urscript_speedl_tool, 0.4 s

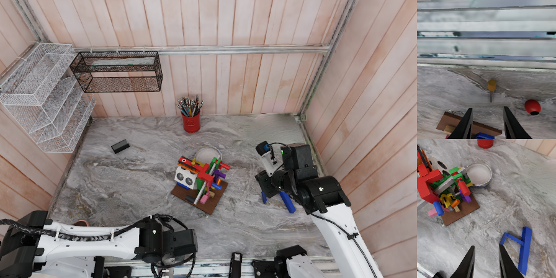R 164 617 353, -33 74 58, 86 -1 51, 26. L -118 795 182, 9 98 20, -100 10 -1, 35. Camera 858, 0 77 63, 100 1 0

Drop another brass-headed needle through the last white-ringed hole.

speedl(in_tool([0.000, 0.000, 0.000, 0.00, 0.00, 0.00]), a=5) # right
rq_move(192) # right
speedl(in_tool([0.002, -0.002, 0.002, 0.01, 0.01, 0.01]), a=5) # left
rq_move(171) # left
